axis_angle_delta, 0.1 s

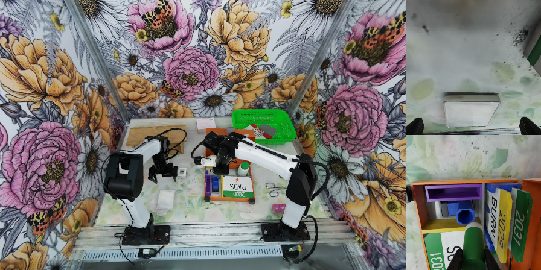R 241 -13 156, 11 13 -99, 99 -8 10, 21. L 239 245 61, -26 -8 -96, 6 -100 6, 94. Camera -155 65 881, 65 -2 -76, -2 -100 0

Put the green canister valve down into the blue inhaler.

right position: -0.8 -0.4 -1.1; rotation: -0.67 0.72 0.16 2.9; gripper: 0.0
left position: -1.3 0.3 -0.1; rotation: 0.18 0.97 -0.13 3.7; gripper: 9.5
